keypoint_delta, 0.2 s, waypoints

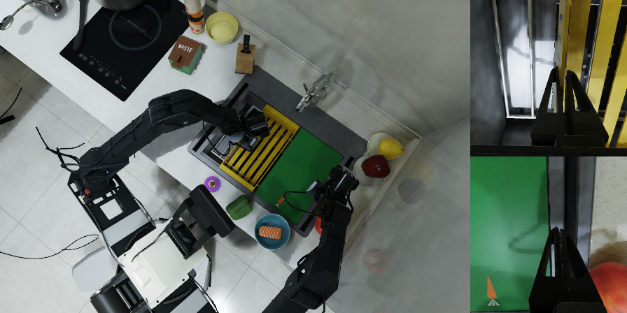R 285 1050 89, 23 94 26, 76 -1 -65, 0. L 28 1131 291, 14 97 19, 80 0 -60, 2. Camera 1320, 0 98 19, 100 0 0

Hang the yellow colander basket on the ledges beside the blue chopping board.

R490471467495501519545495453 L511502492498500503506500497
